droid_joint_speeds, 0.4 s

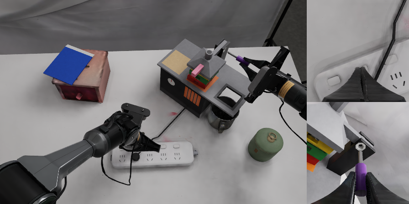R joints -30 103 -62 -75 -45 7, 488 -258 239, 82 52 -25, 52 -48 71, 13. L joints -38 113 -71 6 42 -24, 327 56 65, 23 -7 -97, -33 -95 -1, 0. Camera 8 6 847, 51 -1 -86, -2 -100 0

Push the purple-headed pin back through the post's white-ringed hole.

[0.00, 0.00, 0.00, -0.01, -0.01, -0.02, 1.00, 0.00, 0.00, 0.00, 0.00, 0.00, 0.00, 1.00]
